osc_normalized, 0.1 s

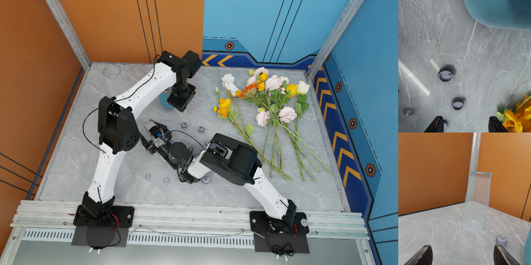R 295 183 127, 68 72 16, 71 -70 11, 59. L 405 49 124, 16 -6 -99, 87 -47 17, 43. Camera -139 -12 837, 51 0 -86, 3 -100 2

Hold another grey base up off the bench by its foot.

[-0.005, 0.002, 0.005, 0.007, -0.006, 0.002, -0.27, 0.006, -0.006, -0.068, 0.008, 0.024, 0.065, 0.07]
